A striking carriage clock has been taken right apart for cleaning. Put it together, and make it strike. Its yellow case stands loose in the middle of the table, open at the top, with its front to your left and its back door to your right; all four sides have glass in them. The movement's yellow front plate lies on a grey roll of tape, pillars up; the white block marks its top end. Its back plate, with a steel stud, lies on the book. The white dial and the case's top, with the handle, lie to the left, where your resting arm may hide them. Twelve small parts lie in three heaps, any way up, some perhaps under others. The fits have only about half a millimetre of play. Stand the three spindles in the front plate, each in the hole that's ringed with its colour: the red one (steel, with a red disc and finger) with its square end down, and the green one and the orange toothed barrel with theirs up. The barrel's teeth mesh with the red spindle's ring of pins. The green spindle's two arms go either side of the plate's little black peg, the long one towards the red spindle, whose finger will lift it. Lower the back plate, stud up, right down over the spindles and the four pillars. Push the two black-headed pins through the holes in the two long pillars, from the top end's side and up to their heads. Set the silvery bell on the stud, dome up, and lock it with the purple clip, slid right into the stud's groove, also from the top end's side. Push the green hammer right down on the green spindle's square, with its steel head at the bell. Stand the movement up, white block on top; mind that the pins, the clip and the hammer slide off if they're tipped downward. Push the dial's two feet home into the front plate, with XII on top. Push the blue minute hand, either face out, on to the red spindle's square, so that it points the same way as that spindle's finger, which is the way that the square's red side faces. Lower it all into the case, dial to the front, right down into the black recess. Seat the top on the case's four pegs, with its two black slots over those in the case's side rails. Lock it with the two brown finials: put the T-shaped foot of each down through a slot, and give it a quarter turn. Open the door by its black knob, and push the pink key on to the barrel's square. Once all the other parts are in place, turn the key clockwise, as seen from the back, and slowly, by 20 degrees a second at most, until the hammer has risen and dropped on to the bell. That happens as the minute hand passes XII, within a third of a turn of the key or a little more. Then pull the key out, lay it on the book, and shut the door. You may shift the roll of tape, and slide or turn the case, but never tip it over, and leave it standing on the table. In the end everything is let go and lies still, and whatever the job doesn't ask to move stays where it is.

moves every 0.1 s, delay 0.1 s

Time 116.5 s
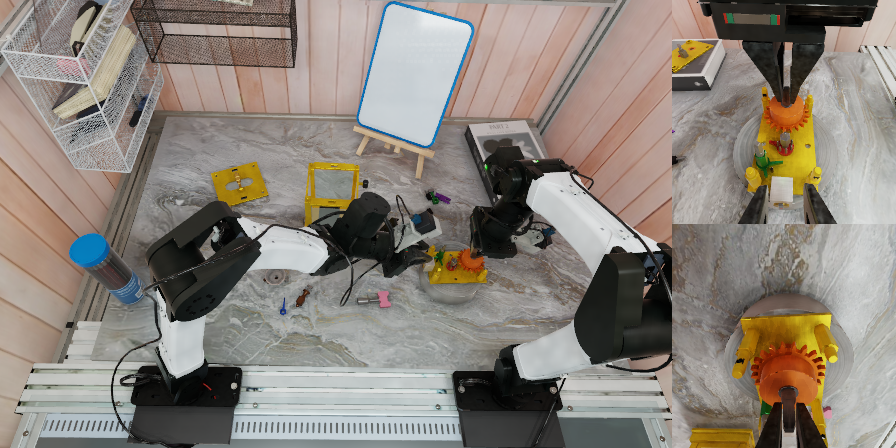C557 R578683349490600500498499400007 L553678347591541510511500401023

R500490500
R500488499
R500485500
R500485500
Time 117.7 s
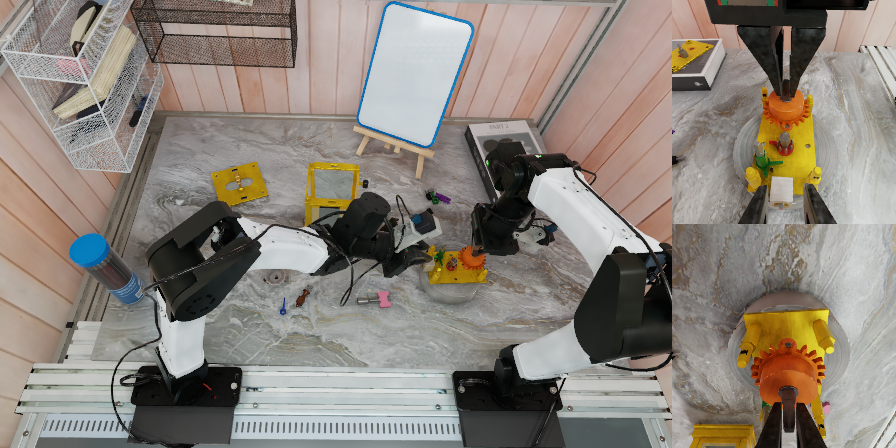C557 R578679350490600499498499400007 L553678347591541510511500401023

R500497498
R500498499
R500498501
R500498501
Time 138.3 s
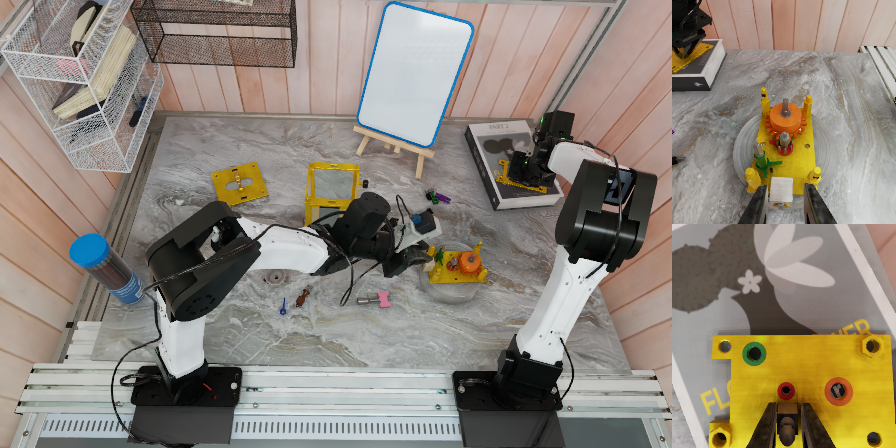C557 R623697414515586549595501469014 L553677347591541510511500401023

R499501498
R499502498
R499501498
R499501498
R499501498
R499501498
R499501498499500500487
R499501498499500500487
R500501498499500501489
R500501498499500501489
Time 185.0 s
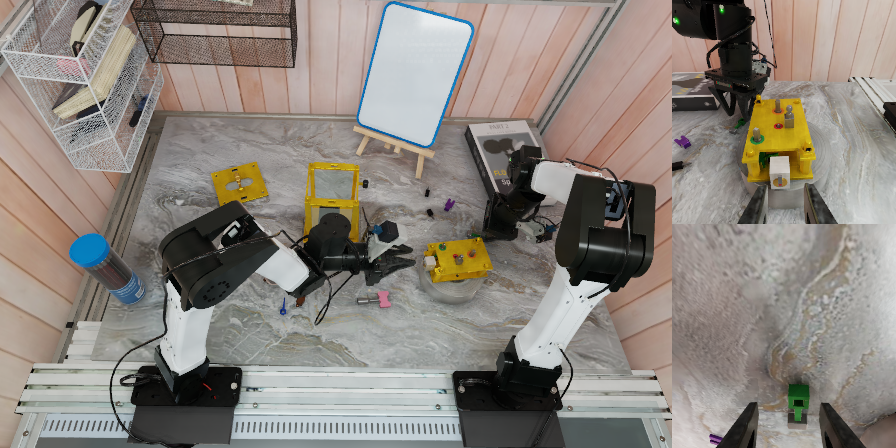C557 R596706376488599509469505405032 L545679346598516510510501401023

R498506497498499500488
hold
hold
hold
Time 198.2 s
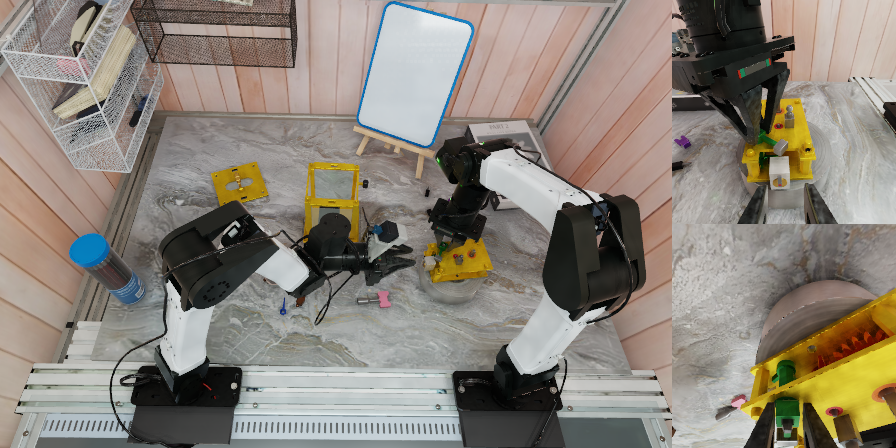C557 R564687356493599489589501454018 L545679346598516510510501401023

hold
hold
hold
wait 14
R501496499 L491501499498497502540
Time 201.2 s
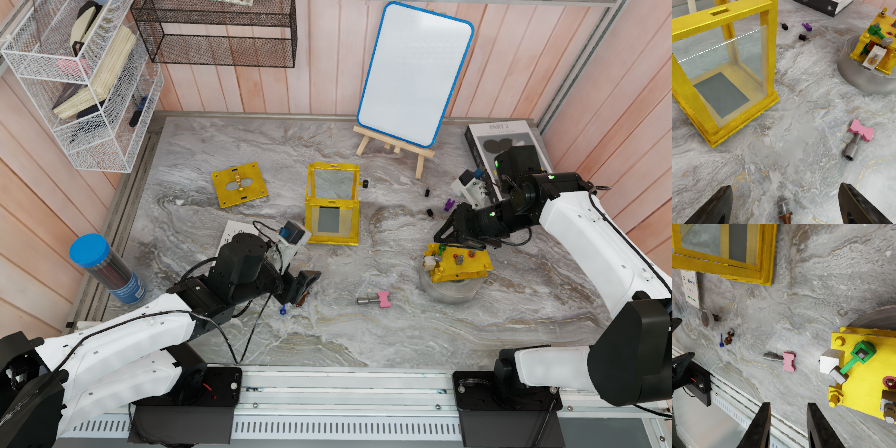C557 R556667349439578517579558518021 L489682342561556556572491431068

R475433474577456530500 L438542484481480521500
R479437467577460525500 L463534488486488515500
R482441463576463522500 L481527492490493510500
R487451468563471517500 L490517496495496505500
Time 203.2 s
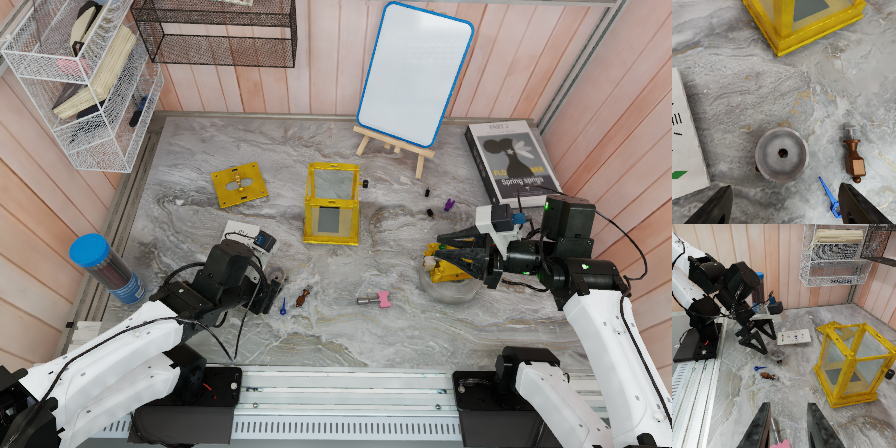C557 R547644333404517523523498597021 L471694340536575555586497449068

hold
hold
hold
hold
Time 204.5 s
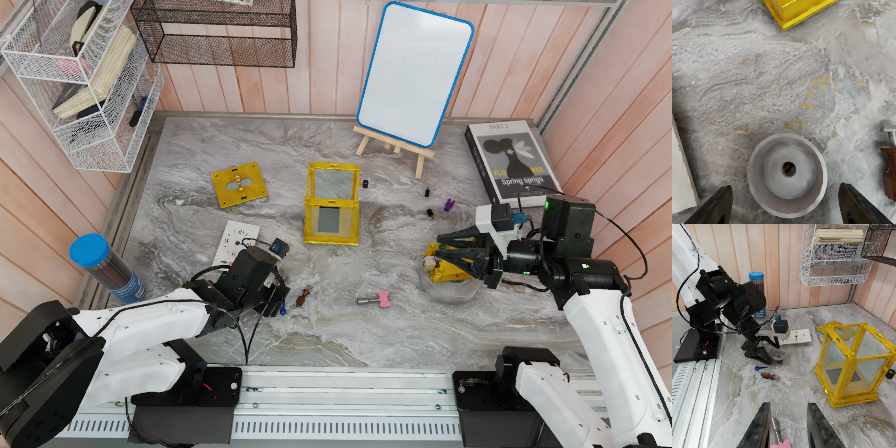C557 R547644333404517523523499597021 L472704343524578557586511450068

L505498511505499498500
L503497508504500499500
L502497506503500499500
L501498504
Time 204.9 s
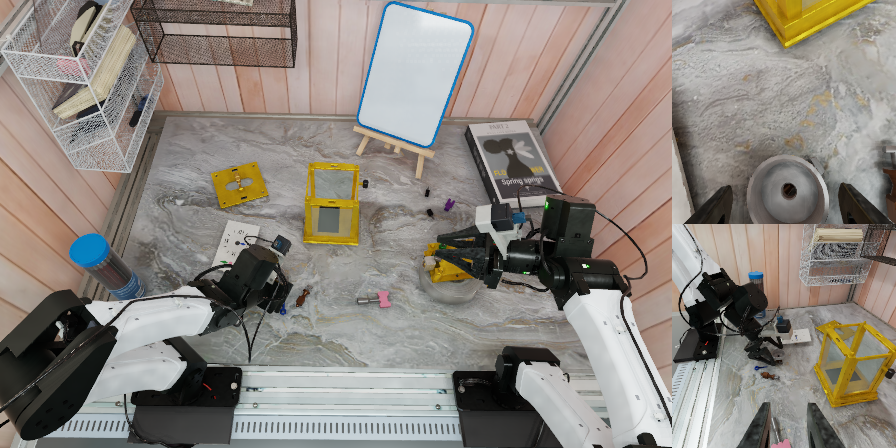C557 R547644333404517523523498597021 L473704345525577559586510451068

L501499503
L501499502502500500478
L501499502501500501478
L500500501501500501487
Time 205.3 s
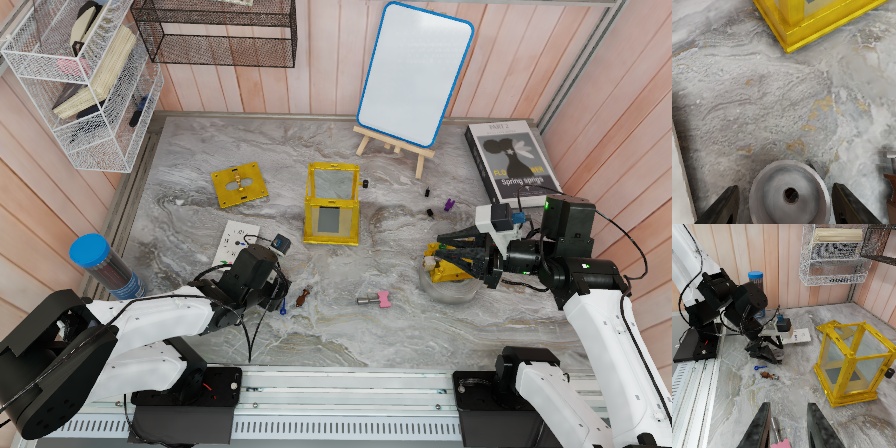C557 R547644333404517523523498597021 L473703346525576560587510451054

hold
L501499501
hold
hold
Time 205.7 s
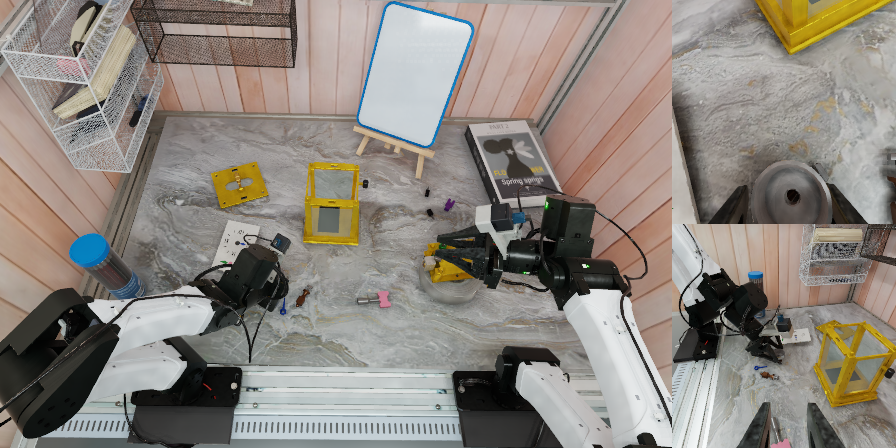C557 R547644333404517523523498597021 L473703346524576561587511452048

hold
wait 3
L501499500500500500460
L501499500500500500460
L501499500500500500460
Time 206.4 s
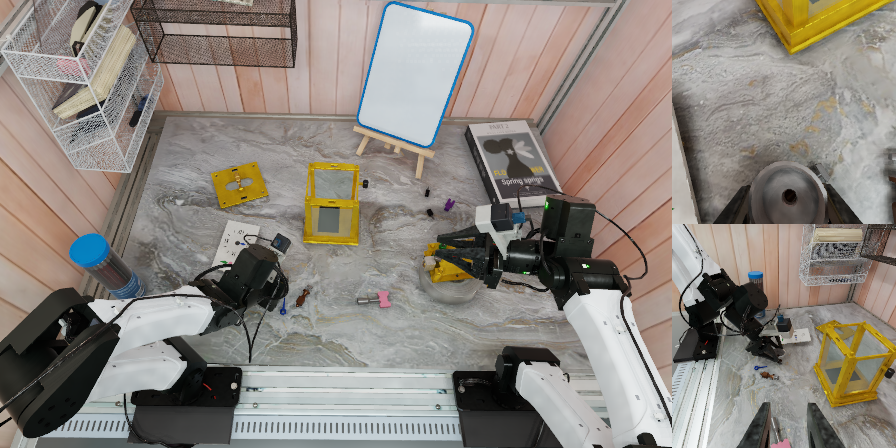C557 R547644333404517523523498597021 L473703346524576561587512452044

L501499500500501500460
L501499500500501500460
hold
hold
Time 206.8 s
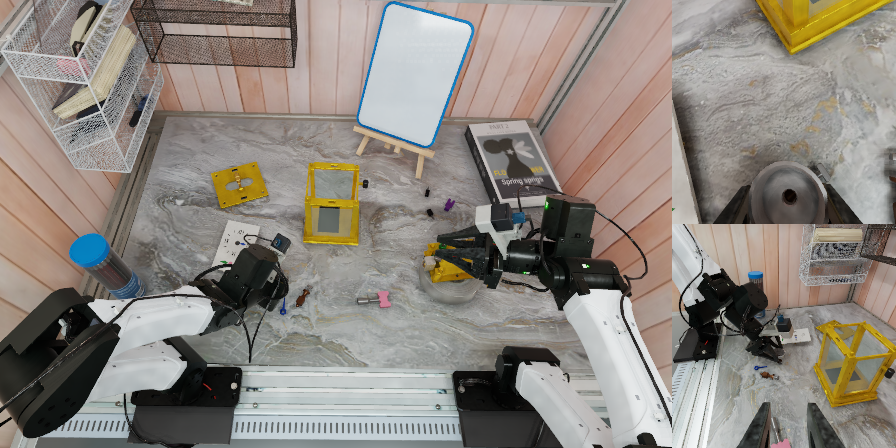C557 R547644333404517523523498597021 L473703346524576561587512451044

hold
hold
R495504501500500498540 L501496500
R491508503500499497540 L501493500
R477517505500499496533 L501484500
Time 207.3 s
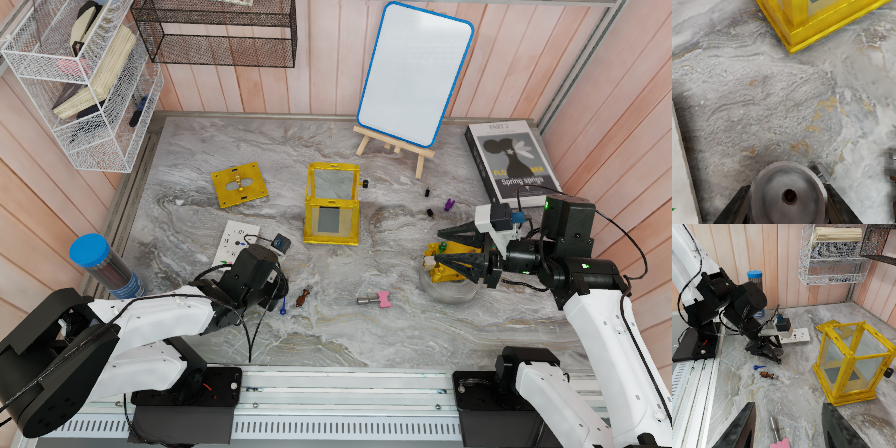C557 R546644333404518523523498597050 L473703346524576561586512451044

R466525507499500495513 L501476500
R453524504498503500507 L511466498499496488490
R448512505500507505500 L520462494497492477490
R458502512501511507500 L535459489491486459490
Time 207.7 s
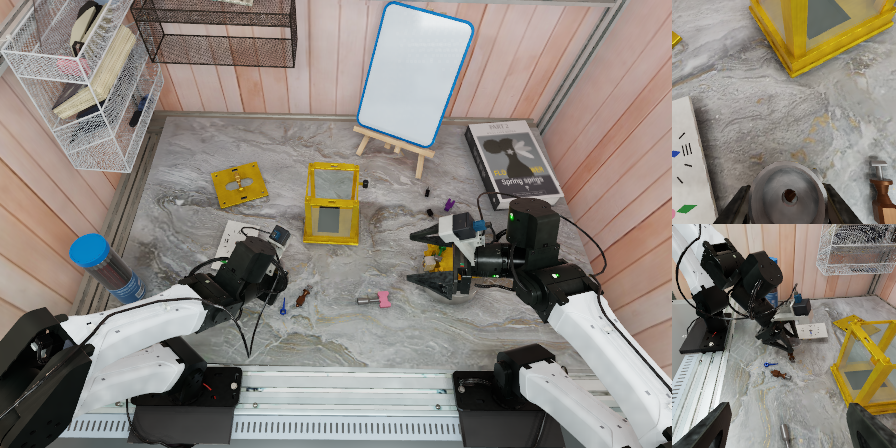C557 R531653329404522514514500599073 L475693347529571564588506453044

R470494521502513507500 L547455487486481444490
R484491525503513506500 L555451487478480434490
R490494518502509505500 L560445488474481428490
R495497510502506503500 L563437491468485425490
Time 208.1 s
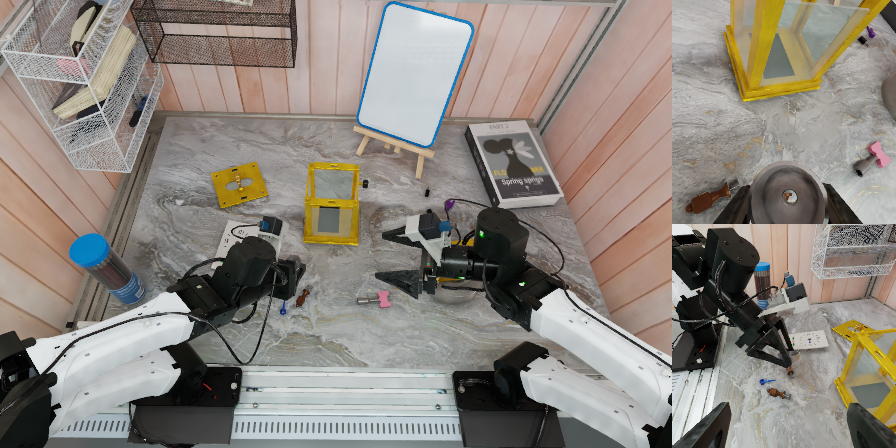C557 R524653334404520521521501598073 L487683343550562561587461469044

R498496505502503503500 L566430491465489424490
R499499502501502502500 L564428492463495428490
L562428491463500433490
L548438492470503447490
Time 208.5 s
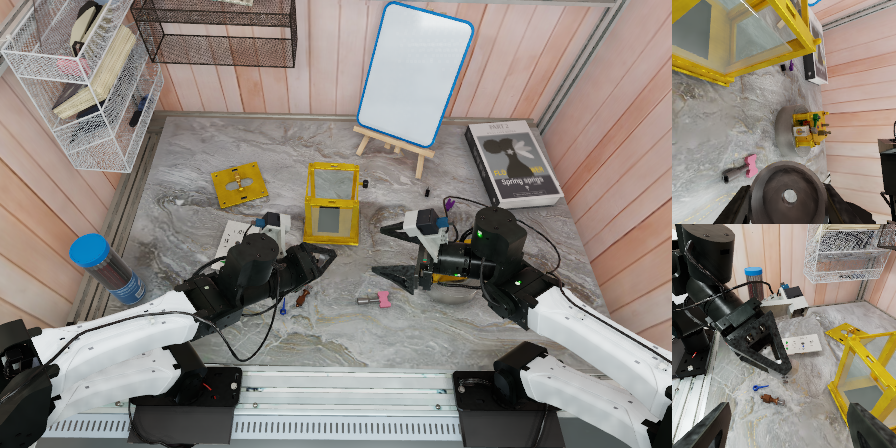C557 R523652335404518523524500597073 L504669340575540552546411502044

L536447493477505458490
R500502500 L522458495487504471490
R500503500 L514469496493504481490
L508477496497503488490
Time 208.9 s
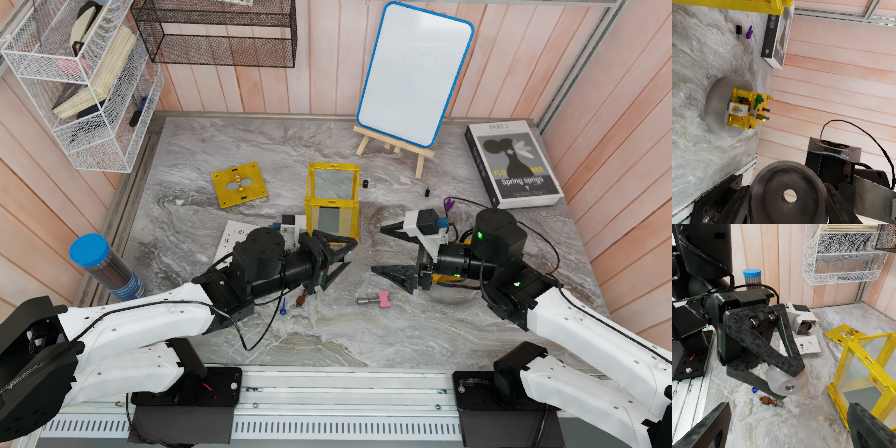C557 R523652335404517524525500597073 L513660339586523545513404524044

L506482497499503492490
L506484497500502493490
L505484498501502494490
L504487498501502495490
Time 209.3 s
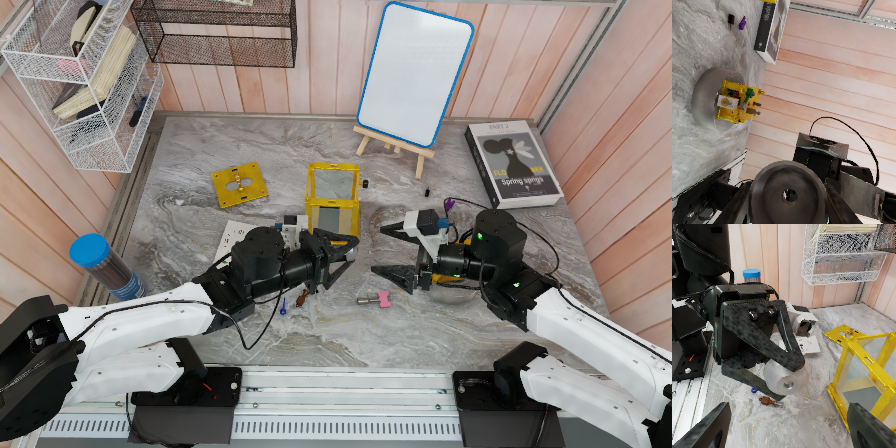C557 R523652336404517525525500597073 L514657338588520543508404527044

L502491499501501497490
L501496499
hold
hold
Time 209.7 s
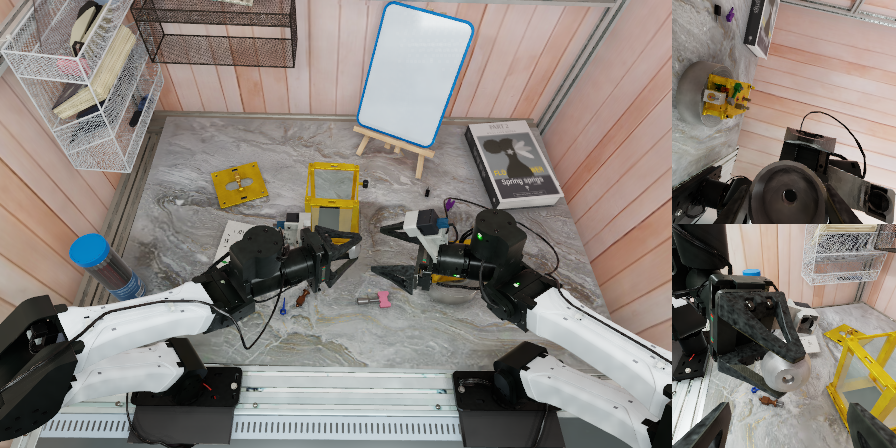C557 R523652336404517524525500597073 L515655338589517542505404526044

hold
R497501499
R493501498500498500500
R486502501501496500500
R481502505501495500500
R478499507502495501500
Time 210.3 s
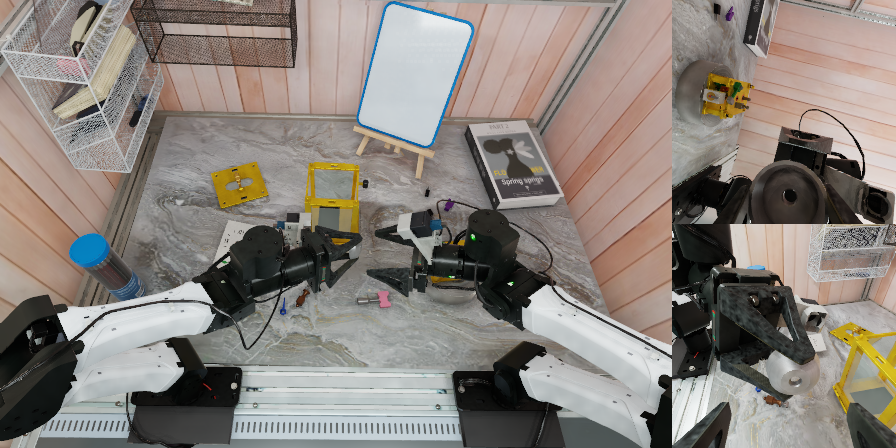C557 R520655335404519521522502598073 L515654338589516542505404526044

R478490507504496502500
R481482507507497504500
R484480508507499505500
R489483507506500504500
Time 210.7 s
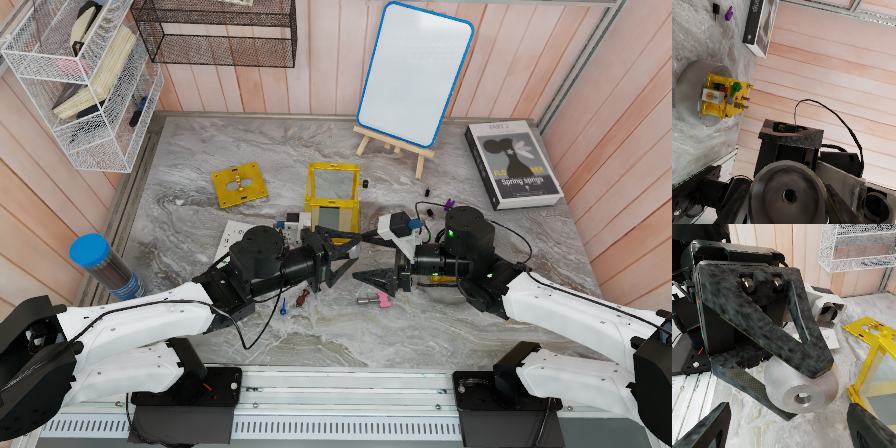C557 R514658335403521515517504599073 L515654338589516542505404526044

R492485507505501503500
R494484506504501503500
R495484506504501503500
R496486506504501503500
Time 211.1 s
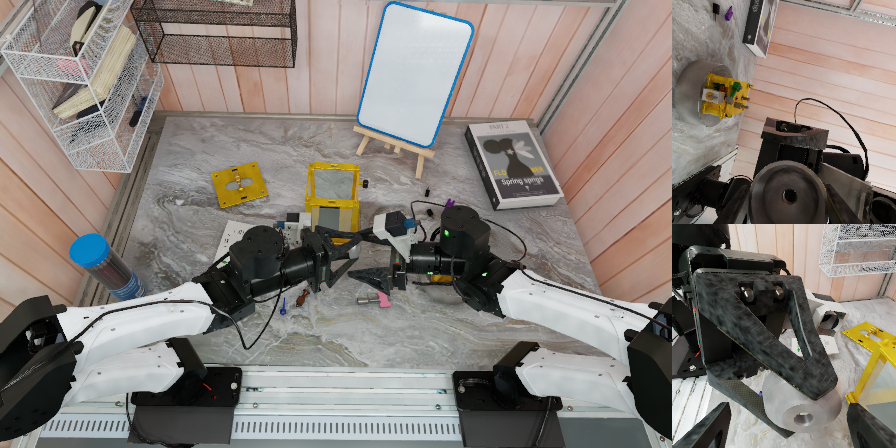C557 R512658336403520516516502599073 L515654338589516542505404526044

R497487506503501503500
R497487505503501502473
R497488505503500502473
R498489504502500502486
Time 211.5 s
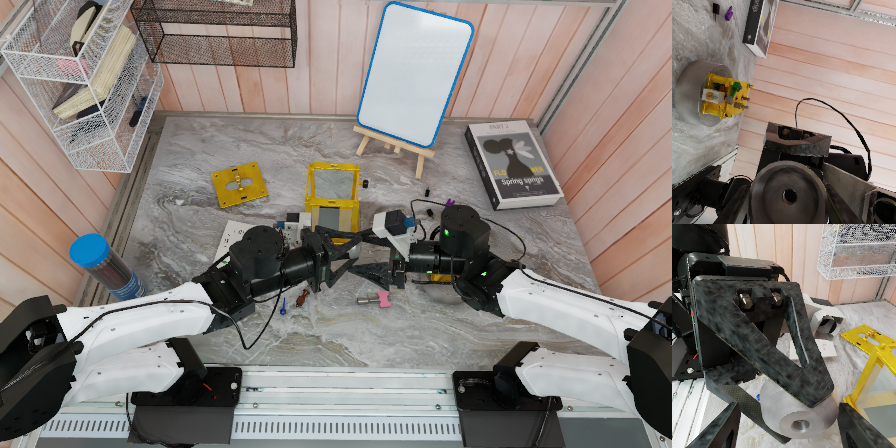C557 R512657336403520515516502599054 L515655338589517542507403525044

R497489504503500502493
R498489504504501502494
R498489504504501502494
R498489504504501503490
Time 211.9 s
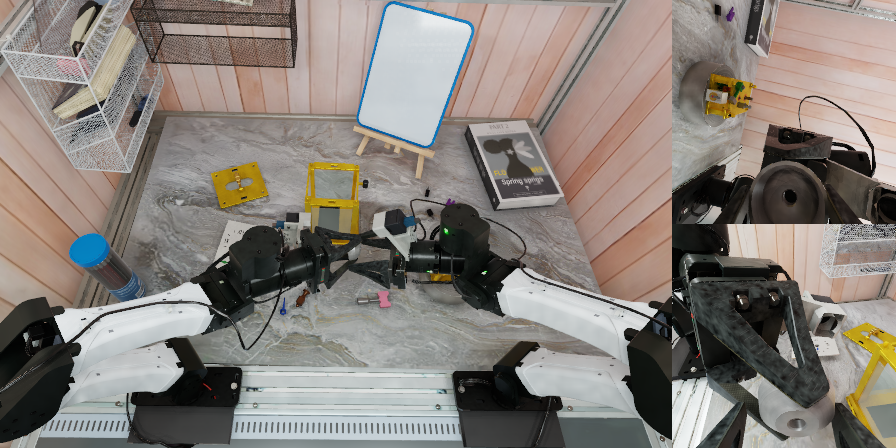C557 R512657336403520515516503599053 L515655337589517542507403525044

R498489504504501503490
R497489504504501503490
R497489503505500502500 L501498502498499497490
R497490501505499502500 L501499502498500498490
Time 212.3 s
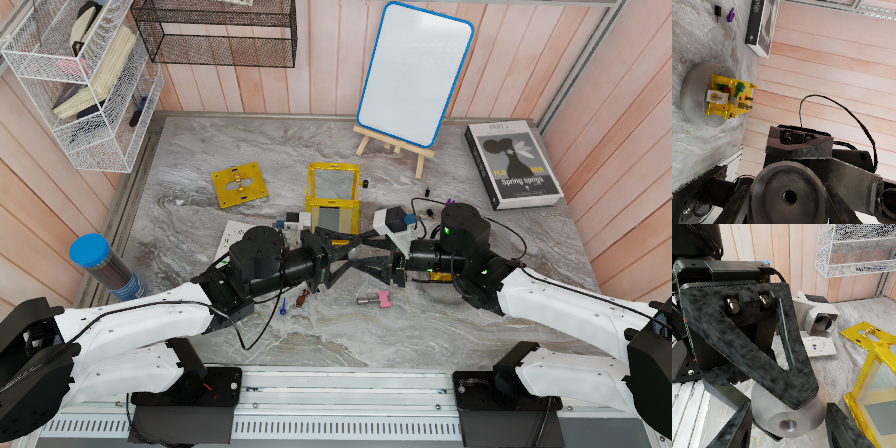C557 R512657337403520517518504598045 L515655337589517542508403524044

R497490500505499502500
R497491500505499502500
R497491500505499502460 L501500502
R497491500505499502460
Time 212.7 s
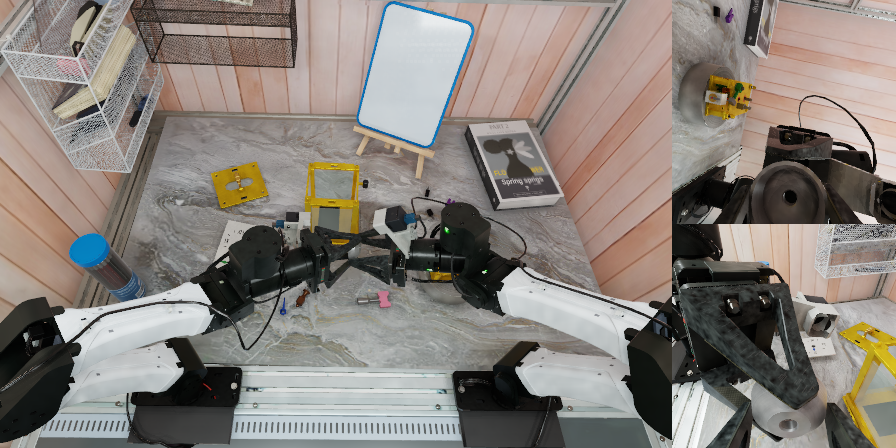C557 R512657337404520517518504598045 L515654338589517542507403524044

R497492500504499502460
R497492499504499502460
R497492499504499502460
R497492499504498502490
R497492499504498502490
R497492499504498502490
R498492499504498502490
R498491499504498502490
R498492499504498502490
R498492499504498502490
R498492499504498502490
R498492499504498502490
R498492499504498502490
R498492499504498502490
R498492499504498502490
R498492499504498502490
R498492499504498502490 L501500500498500499514
R498492499504498502490 L501501500498500499514
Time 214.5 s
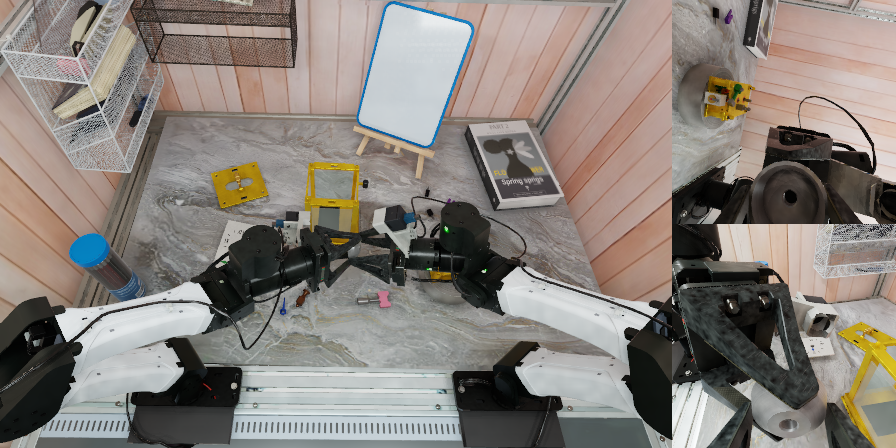C557 R512657338404520518519503598044 L515654338589517542507403524044

R498492498504498502490 L501501500498500499513
L500502499
R501503498 L500506499
R501503498 L500507499
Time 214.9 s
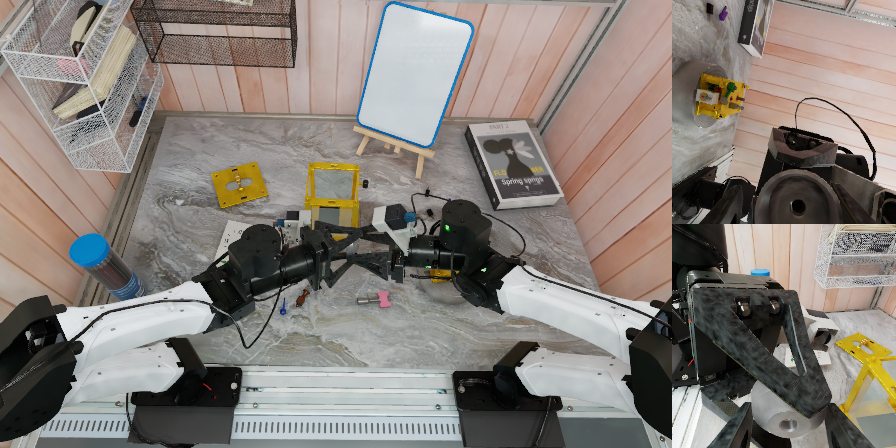C557 R511654338403517518518498598044 L515653338589514542503403526056

R501503498 L494506498
R501504498 L489505497500499502500
R501504498 L478503491
R501504499 L469502486
R502505499 L470504487499500503500
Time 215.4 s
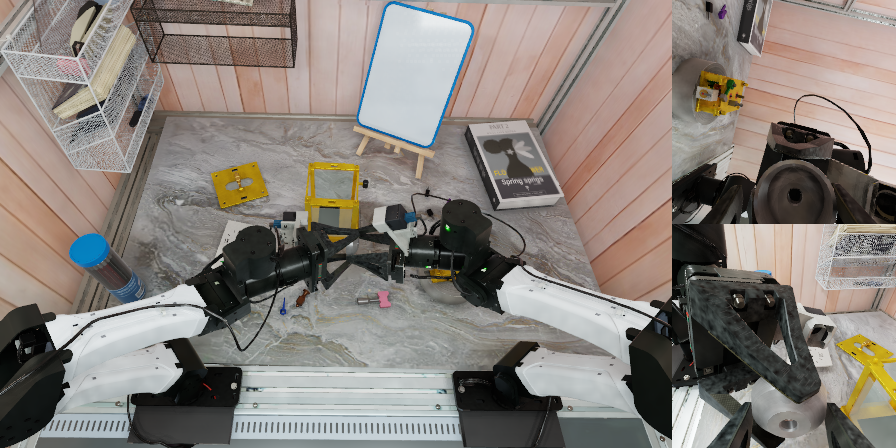C557 R511653337403516517517498599044 L512651337590513542503403525056

R502505500 L476509489498500504500
R502505500 L487516493497501506500
R502505500 L493520496497501506500
R501505499 L496519499498501505500
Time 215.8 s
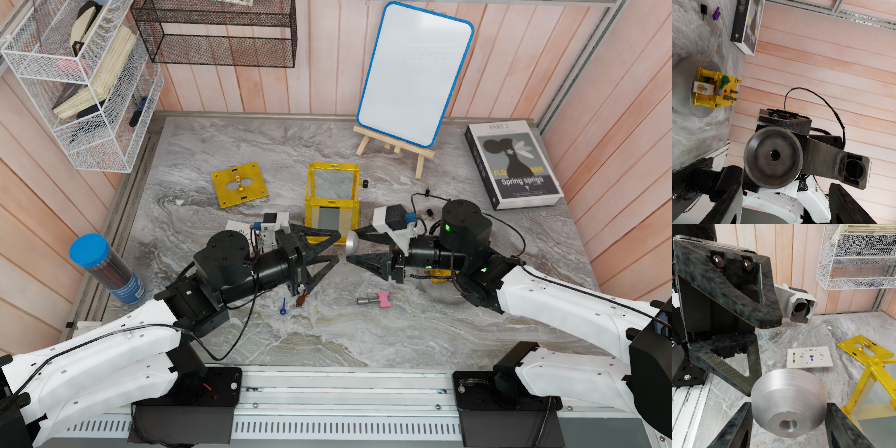C557 R511653337403516516516498599044 L506648334590511543501403524056

R501505499 L496514499499500504500
R501504499 L496511500500500503500
R501502500 L496511500500500503500
L497510500
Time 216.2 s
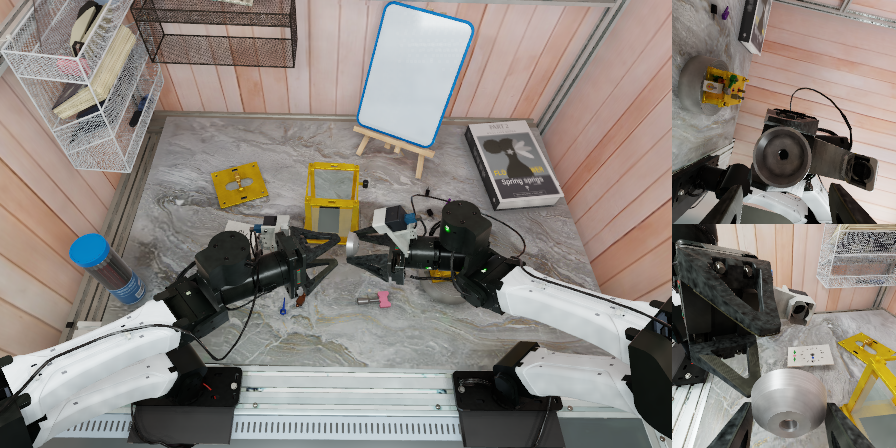C557 R511654337403517516516499599044 L506650333590514542503403526056

L498505500
hold
hold
hold
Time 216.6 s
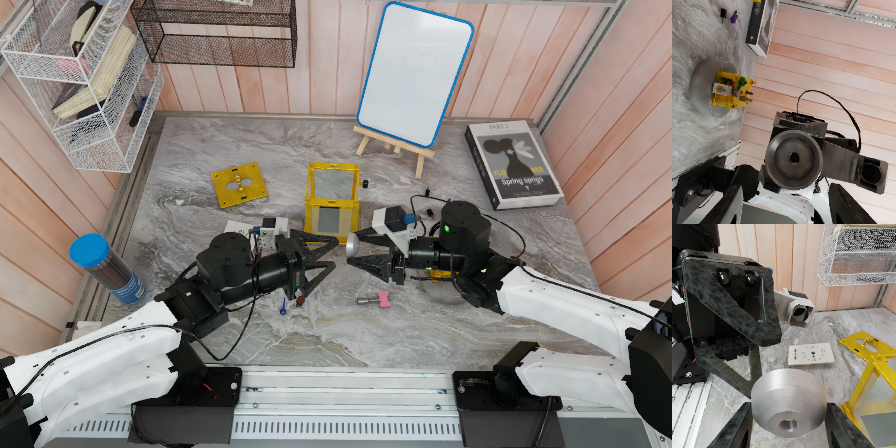C557 R511655337403518516516500599044 L505652333589516542505404526056

hold
R502500502499502500490
R505500503498503499490
R509502504496506497490
R512504505494508495490
R515507507491510492490
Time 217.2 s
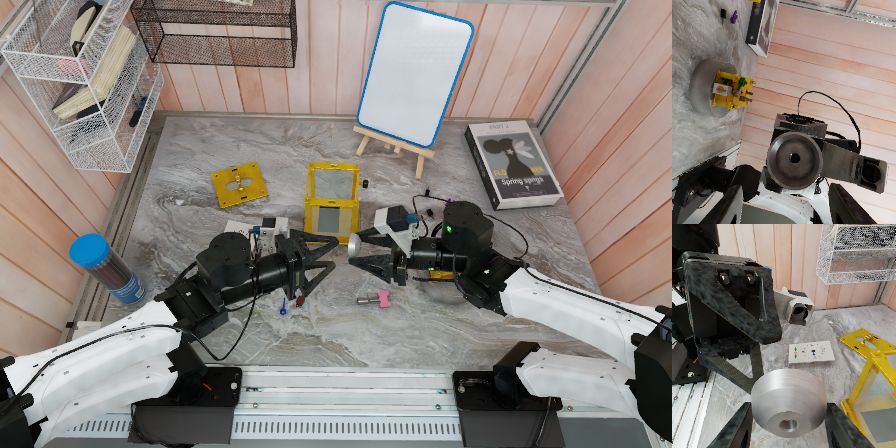C557 R513654337403519517518501598044 L505652334589516542505404526056

R517510508489511491490
R521512509486514488490
R525509510485516487490
R539511512478523481490 L506503499506501503500
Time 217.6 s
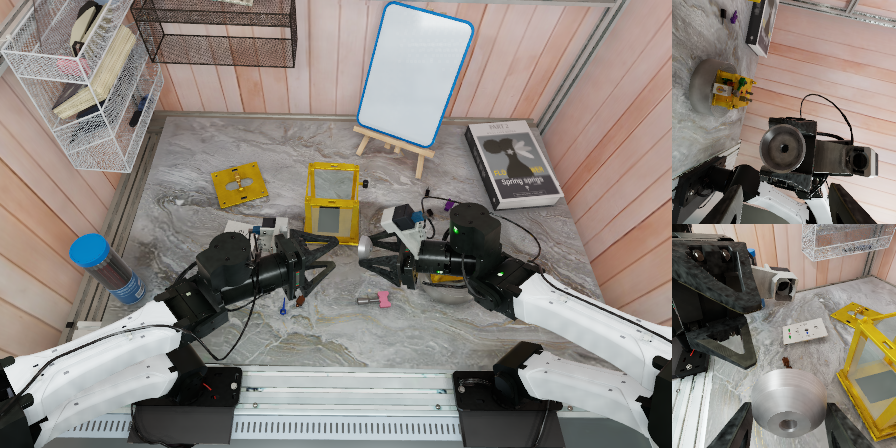C557 R518658337408529524528510595044 L505652334589516542505404526056

R552516514471530474490 L513506498512502506500
R569526515462537465490 L528512499530504514500
R581537512454542458490 L541518501544505520500
R587545506452542455490 L551521505560505526500
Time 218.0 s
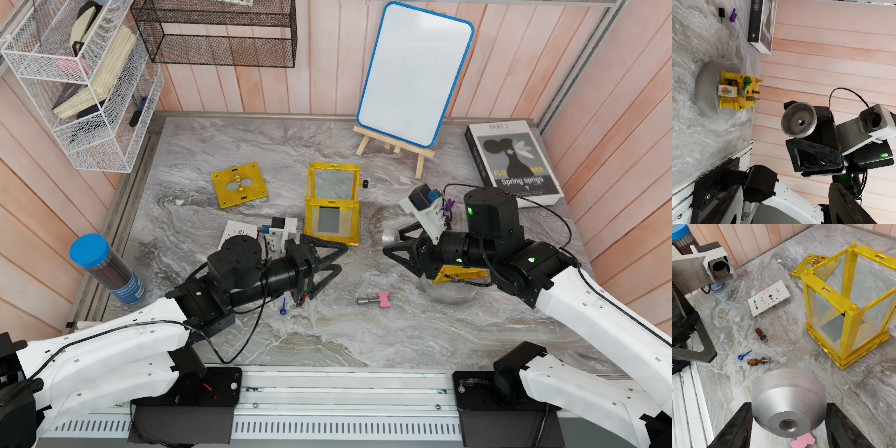C557 R533658343426555538558524578044 L511657332590519539516402512056

R588548499451539454490 L555515509571505528500
R583544492455533456490 L558507511578506528500
R578532491460529460490 L561492514582508525500
R562524489469521467490 L560485516580508523500
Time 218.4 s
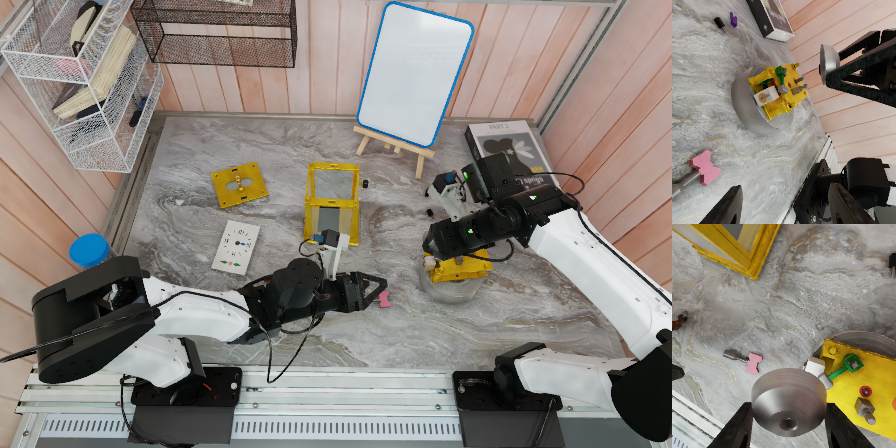C557 R556670347470592524591520536044 L528676330587530539547424455056

R550520489475515472490 L556489516576507523500
R531515488483508481490 L541488513561504518500
R518510491490504488490 L530488509546502514500
R510503494495502493490 L516485506530500507500
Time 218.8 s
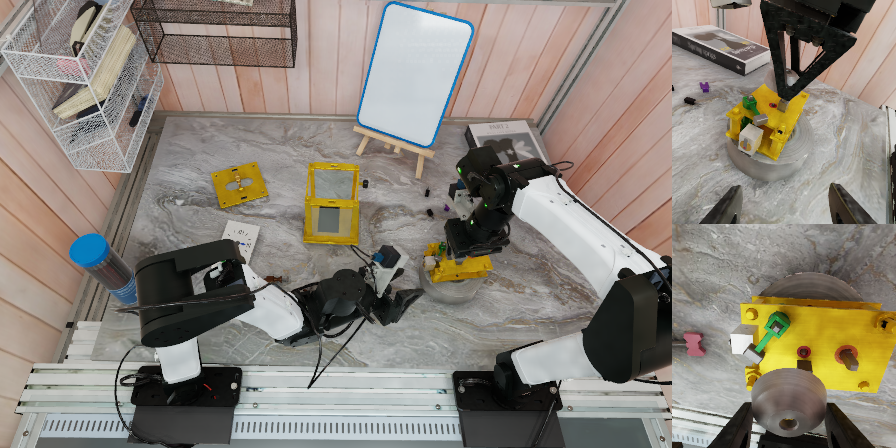C557 R568677346494600503598505518044 L544679333586523545550480415056

R507501496497501496490 L510484504518499502500
R506501496497500496490 L505488502510499499500
R505501496497500497490 L505491501506499498500
R505501496497500497490 L505492500504499498500
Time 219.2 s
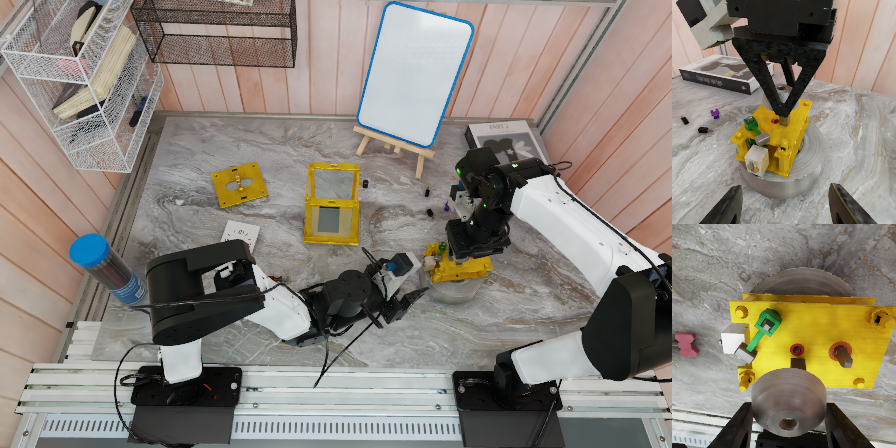C557 R569678345496600503599503517044 L546677334586519548549499413056

R505501496497500497490 L505494500502499498500
R504501496497500497490 L504495500
R503500498498500498490 L503495500
R502500499 L501498500
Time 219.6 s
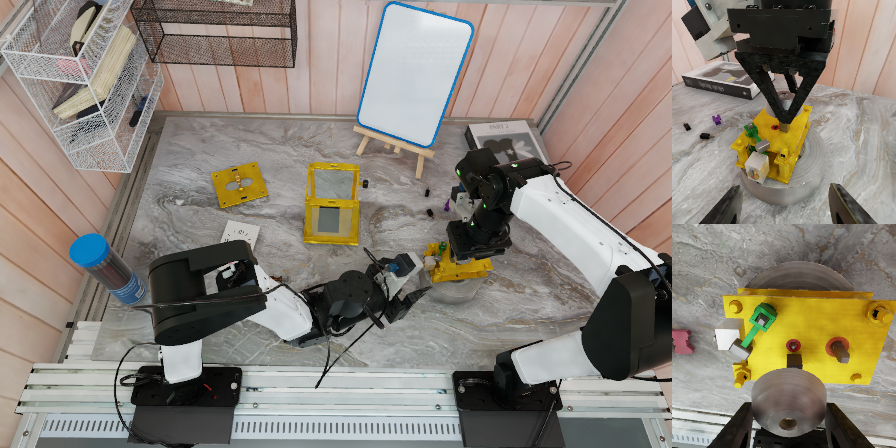C557 R570678344499600500599501517044 L547675334586516549549500413056

hold
R500499502
R500499502
R500499502
R499499502
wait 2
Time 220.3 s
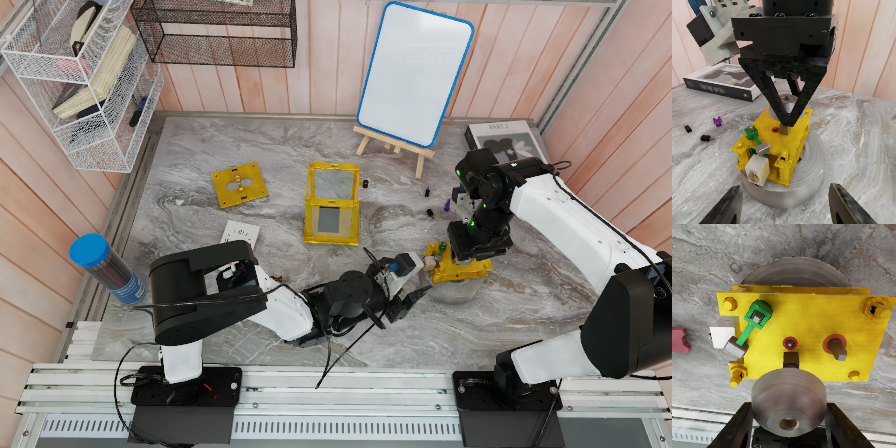C557 R571678344499600500599501517044 L548675334586516549550500413056

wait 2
R501501500
R502501501
R502503501
R502505502
